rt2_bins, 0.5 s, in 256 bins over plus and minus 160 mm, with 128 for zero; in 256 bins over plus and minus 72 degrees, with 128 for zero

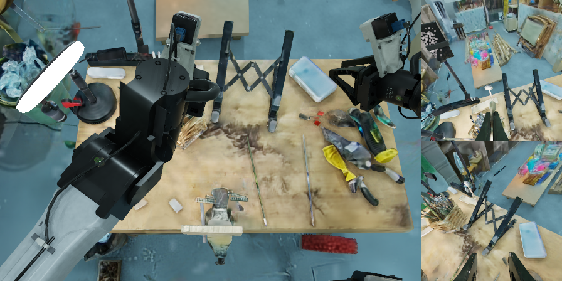R 404 -250 255, 67 55 -50, 53 -82 -19, 36. L 389 36 354, 91 -24 -33, -30 -94 -14, 4. Camera 65 22 816, 37 -3 -93, -8 -100 0

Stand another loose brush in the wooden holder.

0 128 128 128 128 128 128 155 143 138 103 105 117 141 255
